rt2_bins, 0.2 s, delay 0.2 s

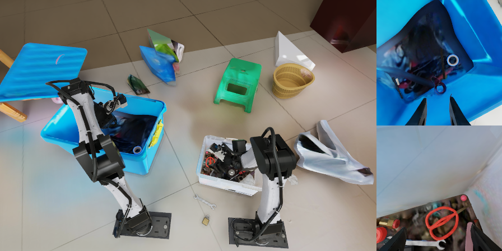R 341 -60 77, 32 65 -69, 90 -44 0, 76. L 358 395 348, 27 -21 -94, -70 -71 -4, 26. Camera -107 45 1030, 57 4 -82, 7 -100 0

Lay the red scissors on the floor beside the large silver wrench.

0 128 128 129 128 128 128 42 128 128 128 128 128 128 182
